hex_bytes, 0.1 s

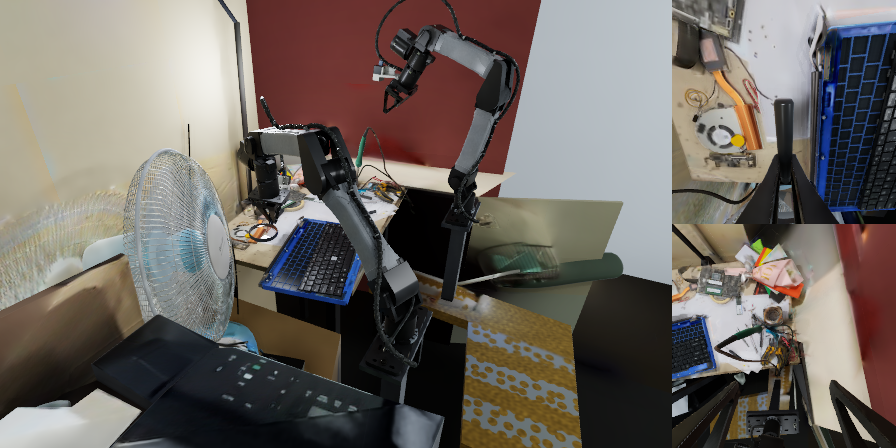R 183 299 1321, -41 88 23, 47 -1 88, 93. L -182 538 989, 1 99 16, 95 4 -32, 13. Camera 606, 0 49 87, 100 0 0

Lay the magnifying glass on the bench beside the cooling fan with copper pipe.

8008008008008008000007F9804822800800800FF8
